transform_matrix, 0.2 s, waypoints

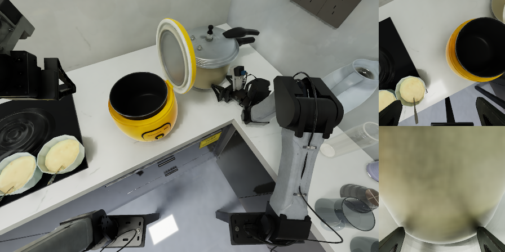R 551 -156 41, 79 61 -13, 60 -80 -5, 91. L 275 279 320, 47 1 -88, 2 -100 -1, 92. Camera 61 1 562, 46 -2 -89, -2 -100 1
right matrix: 0.131 0.604 0.786 0.551 0.037 -0.795 0.605 -0.156 0.991 -0.050 -0.127 0.041; gripper: 0.091
left matrix: 0.882 0.016 0.471 0.275 0.011 -1.000 0.014 0.279 0.471 -0.007 -0.882 0.320; gripper: 0.092

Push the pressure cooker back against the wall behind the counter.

right matrix: 0.118 0.592 0.797 0.596 0.033 -0.804 0.593 -0.118 0.992 -0.044 -0.115 0.042; gripper: 0.092
left matrix: 0.881 0.016 0.472 0.275 0.011 -1.000 0.014 0.279 0.473 -0.007 -0.881 0.320
